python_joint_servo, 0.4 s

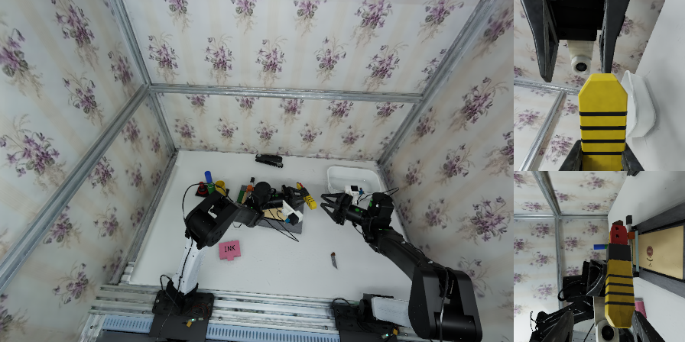R joints -2 77 33 23 -58 72, 331 -166 205, 51 84 -18, -7 -17 -98, 49. L joints -37 124 63 62 41 79, 370 -104 170, 22 -98 2, -17 -6 -98, 30. Camera -127 58 889, 65 4 -76, 7 -100 1
right.servo_j([-0.027, 1.337, 0.581, 0.396, -1.015, 1.249])
right.gripper.move(0.049)
left.servo_j([-0.641, 2.158, 1.107, 1.077, 0.711, 1.372])
left.gripper.move(0.030)

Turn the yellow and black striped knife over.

right.gripper.move(0.050)
left.servo_j([-0.614, 2.247, 1.194, 1.266, 0.752, 1.329])
left.gripper.move(0.023)
